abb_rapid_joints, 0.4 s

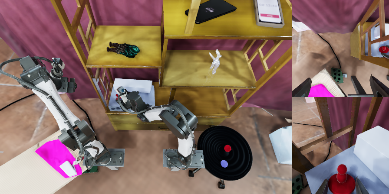R joints 48 106 49 33 -3 -1, 329 155 99, 58 71 -40, 77 -63 -2, 41. L joints 40 89 111 -89 19 37, 275 381 311, 49 -1 -87, -1 -100 0, 92. Camera -163 -16 983, 49 1 -87, 2 -100 -1
T_ROB_R: MoveAbsJ [47.9,106.1,48.8,32.9,-2.6,-0.5], vmax, fine, tool0;
T_ROB_R: g_MoveTo 40.7;
T_ROB_L: MoveAbsJ [40.5,89.2,110.8,-88.8,19.4,37.0], vmax, fine, tool0;
T_ROB_L: g_MoveTo 91.8;

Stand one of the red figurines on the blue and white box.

T_ROB_R: MoveAbsJ [49.0,108.2,49.5,34.3,-1.0,-0.9], vmax, fine, tool0;
T_ROB_R: g_MoveTo 37.7;
